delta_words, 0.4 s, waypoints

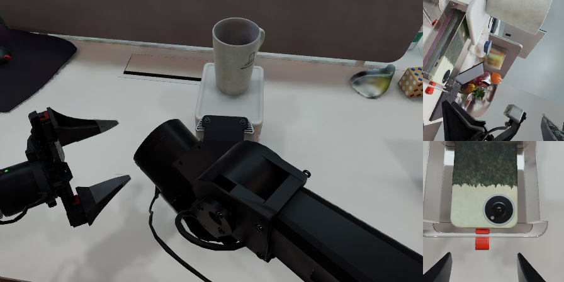R 19 420 215, 8 83 55, 99 -3 -10, 53. L -138 359 239, 82 18 54, -3 -93 37, 88. Camera 601, 0 81 59, 100 0 0

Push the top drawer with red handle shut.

R left 4 down 39 away 8 tipaway 6 tipleft 1 close 1 L right 0 tipaway 0 close 1
